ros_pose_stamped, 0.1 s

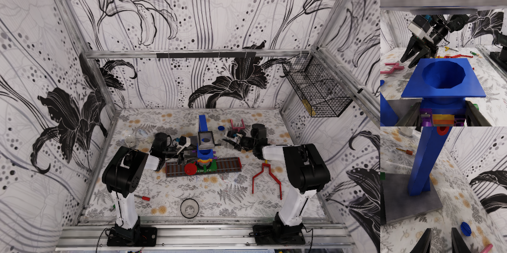R 441 -133 115, 54 76 -37, 81 -36 46, 27. L 326 31 149, 3 -99 -13, -100 -3 0, 54. Camera -129 58 897, 64 0 -77, -1 -100 -1
right_pose: {position: {x: 0.4408, y: -0.1331, z: 0.1154}, orientation: {x: -0.614, y: -0.553, z: -0.550, w: 0.122}}
right_gripper: {position: 0.0267}
left_pose: {position: {x: 0.3257, y: 0.0309, z: 0.1485}, orientation: {x: 0.538, y: -0.524, z: 0.474, w: 0.459}}
left_gripper: {position: 0.0539}

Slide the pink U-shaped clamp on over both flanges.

right_pose: {position: {x: 0.4617, y: -0.1524, z: 0.1108}, orientation: {x: -0.714, y: -0.464, z: -0.512, w: 0.111}}
right_gripper: {position: 0.0281}
left_pose: {position: {x: 0.3235, y: 0.0336, z: 0.1378}, orientation: {x: 0.556, y: -0.514, z: 0.457, w: 0.466}}
left_gripper: {position: 0.0138}
